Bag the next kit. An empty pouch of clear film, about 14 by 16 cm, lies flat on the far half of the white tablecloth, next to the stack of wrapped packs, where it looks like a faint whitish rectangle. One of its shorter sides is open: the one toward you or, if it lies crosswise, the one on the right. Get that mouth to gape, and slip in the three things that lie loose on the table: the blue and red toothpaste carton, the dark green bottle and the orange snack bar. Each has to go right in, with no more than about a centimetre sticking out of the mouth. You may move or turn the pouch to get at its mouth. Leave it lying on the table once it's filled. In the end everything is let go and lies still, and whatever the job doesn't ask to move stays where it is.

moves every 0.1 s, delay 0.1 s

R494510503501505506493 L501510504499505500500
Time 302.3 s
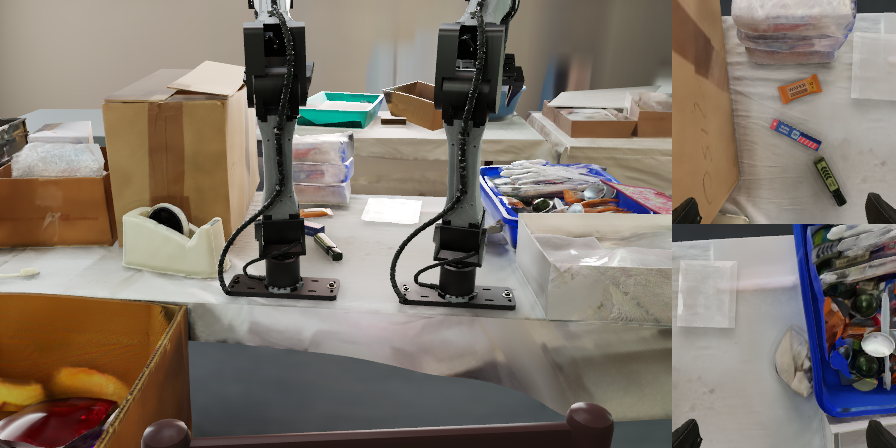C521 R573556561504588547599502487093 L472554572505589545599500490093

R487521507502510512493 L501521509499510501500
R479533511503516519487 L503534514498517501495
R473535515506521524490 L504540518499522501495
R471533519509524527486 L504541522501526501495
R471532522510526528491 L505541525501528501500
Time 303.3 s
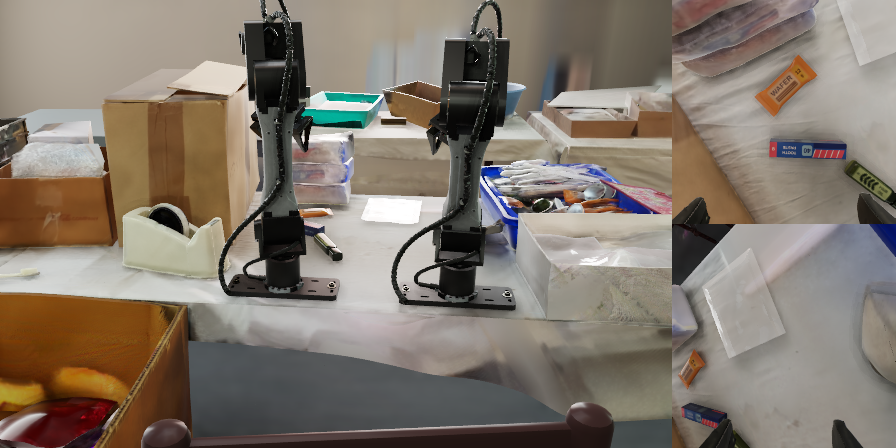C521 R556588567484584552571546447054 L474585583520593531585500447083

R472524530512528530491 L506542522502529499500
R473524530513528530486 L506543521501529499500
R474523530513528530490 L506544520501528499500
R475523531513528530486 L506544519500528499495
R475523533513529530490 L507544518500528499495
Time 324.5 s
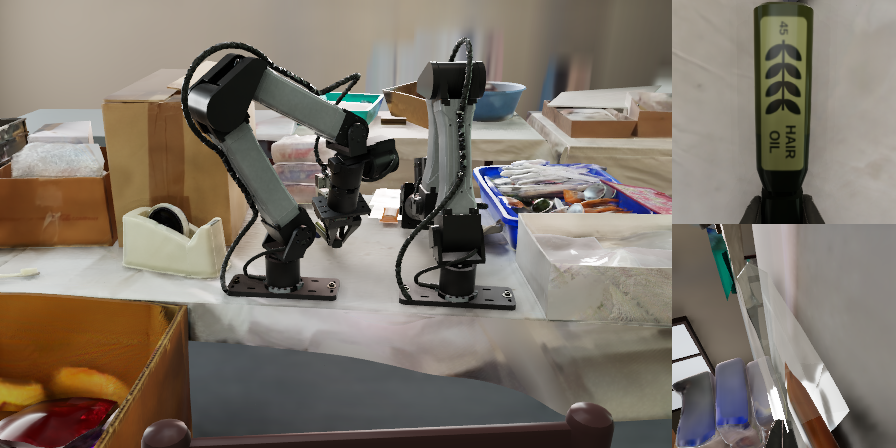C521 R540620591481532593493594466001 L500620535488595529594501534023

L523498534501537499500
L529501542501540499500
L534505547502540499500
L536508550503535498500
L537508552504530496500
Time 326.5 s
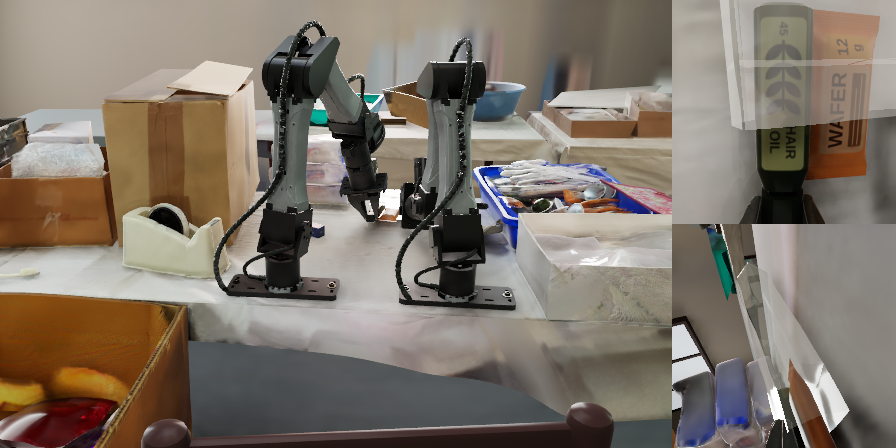C521 R540620591481532593493594466001 L521624583524595523595482477023

L526501522498508487500
L518501515499506490514
L512501509499504493513
L508502504500503495508
L505503503500502496500
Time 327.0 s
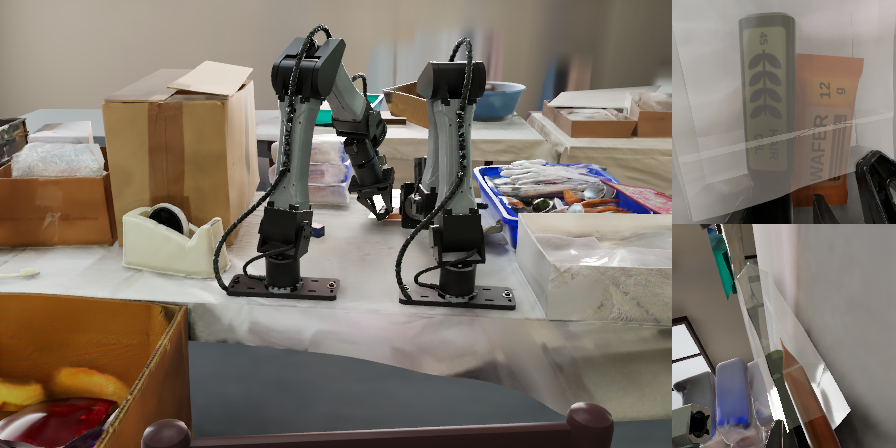C521 R540619591481532593493594467001 L527624589534592518592472471035

L504504503500501497500
L504505503500501497500
L503505504
L502504503
L501501503
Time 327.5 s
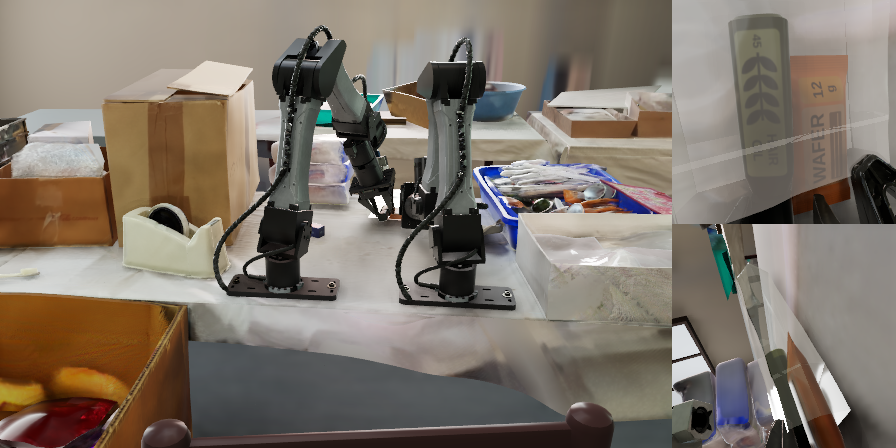C521 R540619591481532593493594467001 L528625589536592517591470470035

hold
hold
hold
L496497490
L492495479
L483488473500489504500
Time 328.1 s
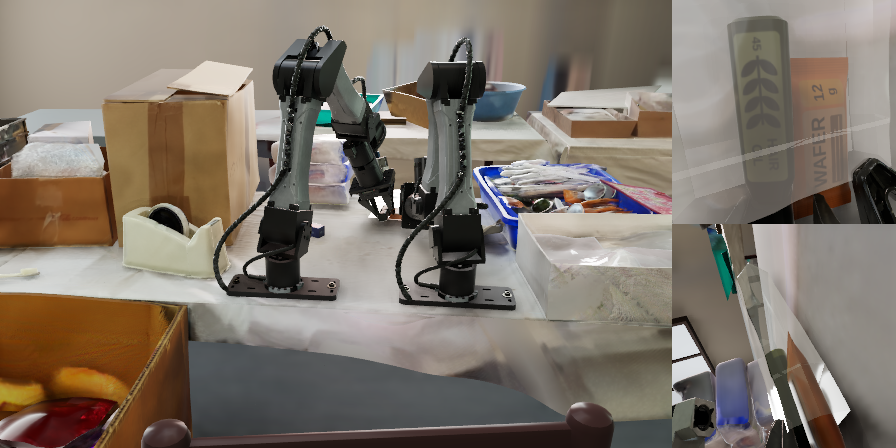C521 R540620591481532593493594467001 L528625589537591517590469470035

L477478472500479508500
L472471479501468512506
L468473480499461515506
L463480478496457517506
L457483477495454518500
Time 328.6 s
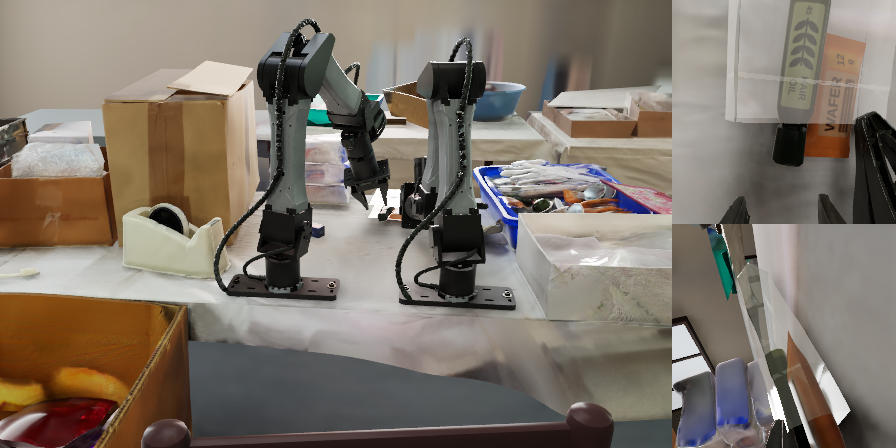C521 R540620591481532593493594467001 L522617582525593527597476494041

L454481478496452518500
L454476479499452518500
L453480478500453516500
L451486476499455514500
L449495474499457511500
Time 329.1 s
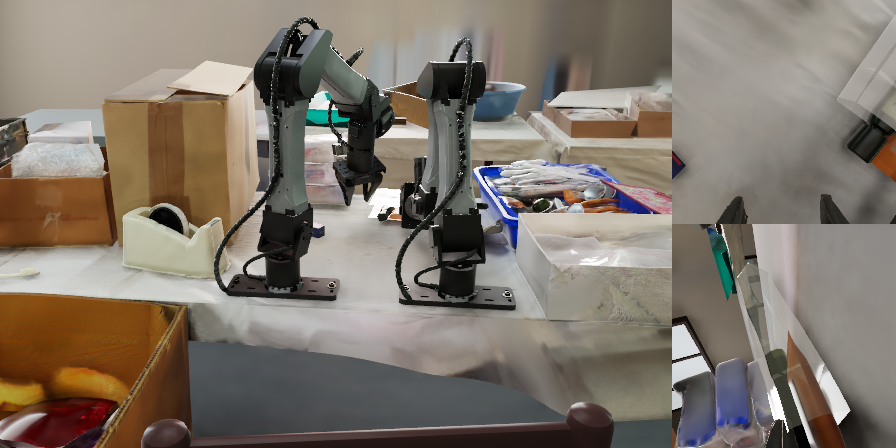C521 R540620591481532593493594467001 L510613576494596527589493544043

L449501473499459509500
L449505473500462507500
L449509471499465507500
L463505476500475507500
L476499483500485506500
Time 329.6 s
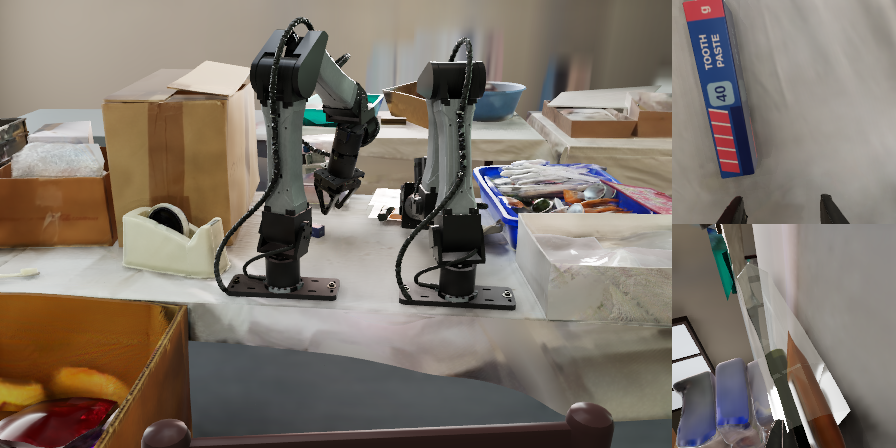C521 R540620591481532593493594467001 L496616570480596518562498578043

L486495488500492506500
L487494489500495506500
L487494489500496506500
L487494489499497506500
L489496489499497505500
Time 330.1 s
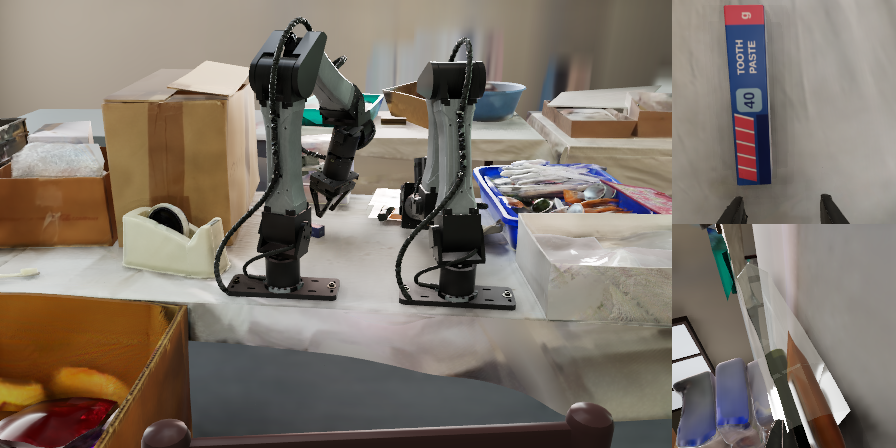C521 R540620591481532593493594467001 L494616569477596518555498583043

L492499491498498504500
L495501494
L498500497
hold
hold
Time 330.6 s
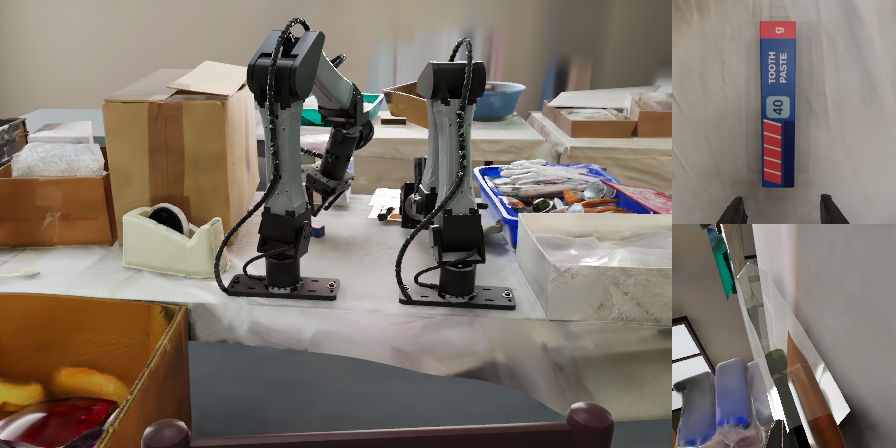C521 R540620591481532593493594467001 L491615566472595516553501585043

hold
L502500501
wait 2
L499510500
L497520500
L497527500
L498528503
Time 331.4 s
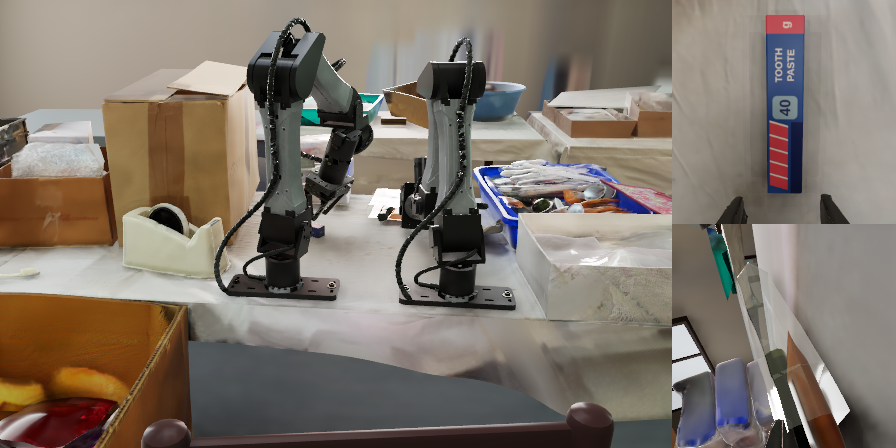C521 R540620591481532593493594467001 L490618565472595515553502585043

L500524506
L501522507
L502515507501502499495
L501510506501502499495
L500507504500501499493
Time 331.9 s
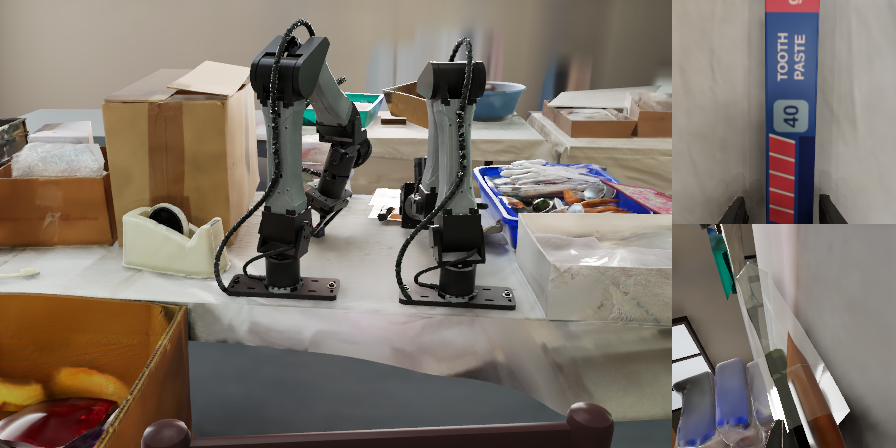C521 R540620591481532593493594467001 L490625565473595516553501585040

L500506503500501500493
L500506502499501500493
L500506501
L499505500
L499503500
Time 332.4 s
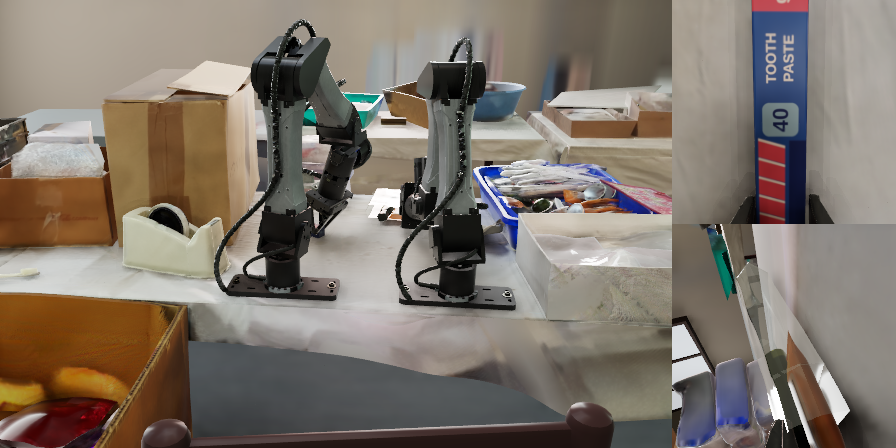C521 R540620591481532593493594466001 L490626566473595517553500585031

hold
hold
L501501500500500500495
L501500500500500499495
L501500500500500499493
